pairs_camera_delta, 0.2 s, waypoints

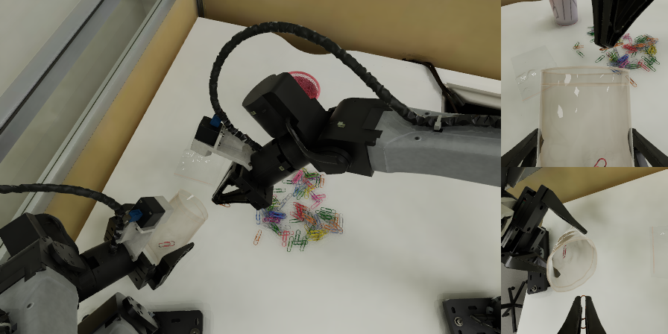R -50 49 494, -74 49 46, 12 -57 81, 6. L -133 105 511, 61 -27 75, 67 68 -30, 83. Camera 592, 2 -44 -90

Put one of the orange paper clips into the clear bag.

R: position x=-9 y=-7 z=-20 rotation rx=+1.4 ry=-3.9 rz=+0.9 grip=-3 | L: position x=+0 y=+0 z=+0 rotation rx=-0.1 ry=+0.0 rz=+0.0 grip=-3
